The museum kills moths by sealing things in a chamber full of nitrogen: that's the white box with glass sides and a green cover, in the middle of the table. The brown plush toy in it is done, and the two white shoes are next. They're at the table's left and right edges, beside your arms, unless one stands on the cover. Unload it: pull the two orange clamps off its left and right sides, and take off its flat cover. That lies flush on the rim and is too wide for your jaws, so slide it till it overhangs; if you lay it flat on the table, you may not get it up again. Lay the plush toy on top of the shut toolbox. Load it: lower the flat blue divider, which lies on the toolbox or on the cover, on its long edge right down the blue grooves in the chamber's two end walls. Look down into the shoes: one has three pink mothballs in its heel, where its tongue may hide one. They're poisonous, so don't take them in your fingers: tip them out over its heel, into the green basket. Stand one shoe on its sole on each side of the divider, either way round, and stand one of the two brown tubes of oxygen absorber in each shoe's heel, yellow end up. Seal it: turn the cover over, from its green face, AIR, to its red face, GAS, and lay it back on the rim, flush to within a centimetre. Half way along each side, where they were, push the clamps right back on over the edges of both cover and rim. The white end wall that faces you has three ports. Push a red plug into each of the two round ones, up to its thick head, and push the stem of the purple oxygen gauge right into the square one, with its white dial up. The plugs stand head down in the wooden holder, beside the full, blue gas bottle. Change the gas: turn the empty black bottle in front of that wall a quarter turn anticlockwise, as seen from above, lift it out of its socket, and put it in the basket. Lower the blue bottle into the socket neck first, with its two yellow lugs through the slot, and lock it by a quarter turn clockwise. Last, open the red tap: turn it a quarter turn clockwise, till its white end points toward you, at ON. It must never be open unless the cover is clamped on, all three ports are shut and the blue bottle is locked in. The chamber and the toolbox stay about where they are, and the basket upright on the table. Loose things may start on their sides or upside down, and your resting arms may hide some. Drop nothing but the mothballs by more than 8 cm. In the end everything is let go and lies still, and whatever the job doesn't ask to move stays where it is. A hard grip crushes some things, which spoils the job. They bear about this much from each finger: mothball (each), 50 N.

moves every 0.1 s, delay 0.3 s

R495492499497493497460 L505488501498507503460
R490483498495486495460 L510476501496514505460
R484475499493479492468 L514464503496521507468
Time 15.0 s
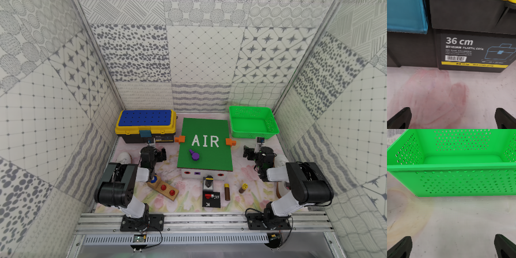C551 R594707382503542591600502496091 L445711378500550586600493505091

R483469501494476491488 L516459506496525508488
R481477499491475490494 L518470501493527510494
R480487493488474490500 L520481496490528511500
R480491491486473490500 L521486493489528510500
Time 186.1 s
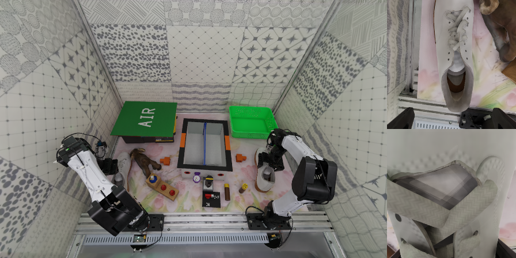C551 R603705343494599484596501473075 L403677325497598518599500516085

R499498495
R499499498
hold
hold
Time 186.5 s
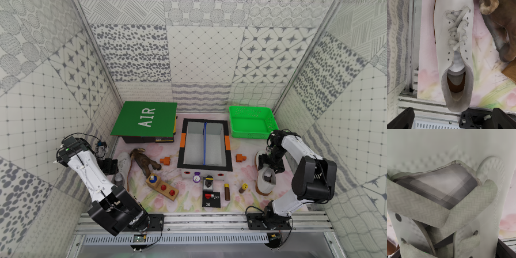C551 R602704339494598479596500473075 L403677325497598518599500516085

hold
R500508501
R500514502
R500515502
R500516504
R500515506
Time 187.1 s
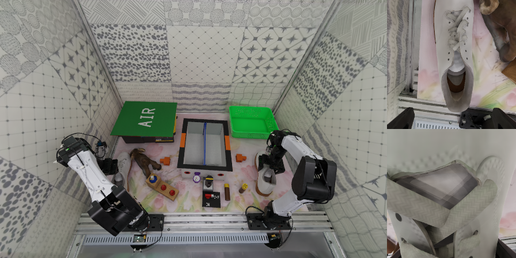C551 R602705338494597478596500473075 L403677325497598518599500516085

R500515506
R500513505
R500513505
R501515506
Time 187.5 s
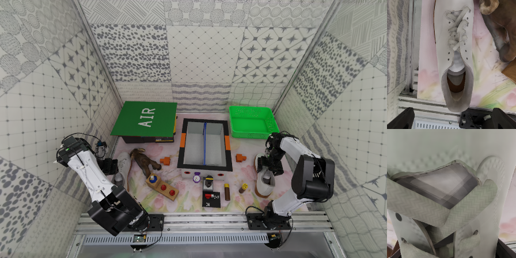C551 R602709338493597477596500473075 L403677325497598518599500516085

R501516507
R501515507
R502513508
R502511509503500499490
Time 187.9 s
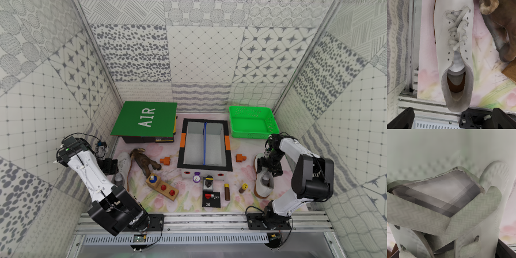C551 R602711337493597477596500473075 L403677325497598518599500516085

R502510510503500499490
R502510510503500499490
R502510510504500499490
R503509510504500498490
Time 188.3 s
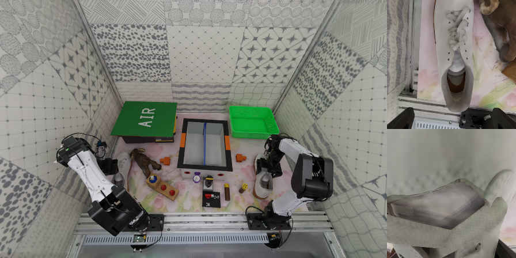C551 R602712337492597476596501472075 L403677325497598518599500516085

R503507509504499498490
R503507509504500498490
R503507509504500498517
R503507509504500498517
